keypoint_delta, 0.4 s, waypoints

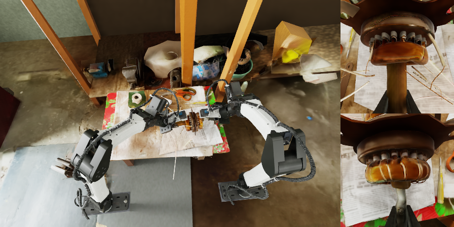R 177 797 429, -49 85 16, -11 -25 96, 13. L 7 814 405, 62 76 20, 14 14 -98, 20. Camera 904, -2 87 50, 100 3 0

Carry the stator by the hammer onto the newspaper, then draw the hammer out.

R486516497514505515515511490 L493541492502491525506497484
